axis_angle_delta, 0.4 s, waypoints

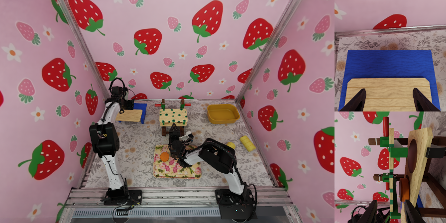R 370 18 151, 100 1 4, 4 0 -100, 42. L 552 346 163, 63 -6 -77, -9 -100 0, 71. Camera -116 63 893, 64 0 -77, -1 -100 0

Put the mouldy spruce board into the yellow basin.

right position: 1.4 0.0 -0.1; rotation: -0.50 0.27 0.82 0.3; gripper: 4.2
left position: 0.0 0.0 0.0; gripper: 7.0
